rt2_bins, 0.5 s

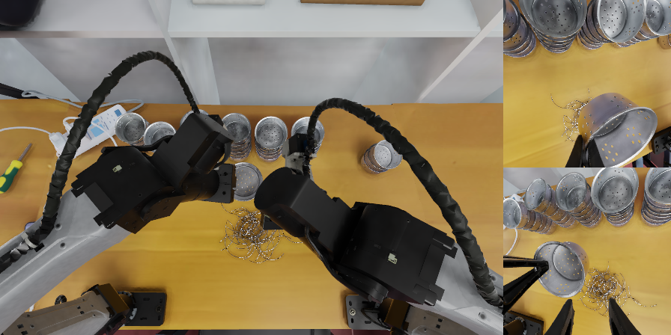R 222 -28 237, 51 32 -80, 7 -94 -33, 34. L 254 63 206, 30 -32 -90, -15 -94 29, 6. Camera 99 11 699, 35 0 -94, 1 -100 0

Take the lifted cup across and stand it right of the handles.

0 141 134 126 124 126 161 162 129 128 129 128 128 128 255
